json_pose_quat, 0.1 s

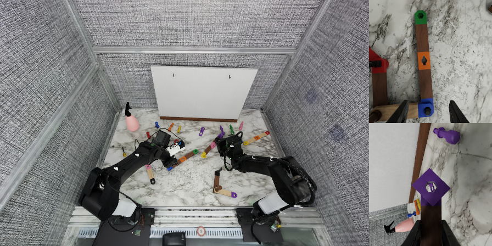R 387 -145 90, 82 31 -48, -41 -27 -87, 25. L 264 117 98, 21 -43 -88, -87 -48 3, 52. Camera -124 59 886, 64 0 -77, 0 -100 0
{"right": {"position": [0.387, -0.145, 0.090], "rotation": [0.402, -0.733, 0.453, -0.310], "gripper": 0.025}, "left": {"position": [0.264, 0.117, 0.098], "rotation": [0.137, 0.836, -0.489, 0.207], "gripper": 0.052}}

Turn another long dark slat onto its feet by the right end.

{"right": {"position": [0.394, -0.121, 0.141], "rotation": [0.549, -0.652, 0.422, -0.308], "gripper": 0.000}, "left": {"position": [0.279, 0.099, 0.122], "rotation": [0.202, 0.855, -0.390, 0.277]}}
